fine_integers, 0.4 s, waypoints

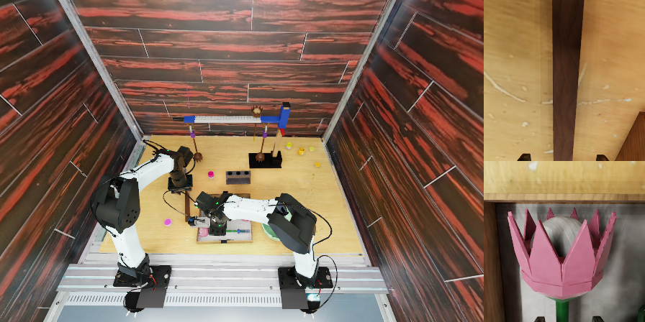R 173 49 38, 0 22 -98, 100 4 1, 28. L 332 203 69, -2 0 -100, 20 -98 -1, 39. Camera -112 -47 859, 63 -2 -78, 0 -100 2
17347,4894,3779,-20639,-21570,-2403,2837,33178,20315,6945,-31215,-3105,235,3937

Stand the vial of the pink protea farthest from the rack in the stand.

17030,4252,2860,-20791,-21641,-2024,2800,33186,20315,7853,-31306,-3093,-107,4044
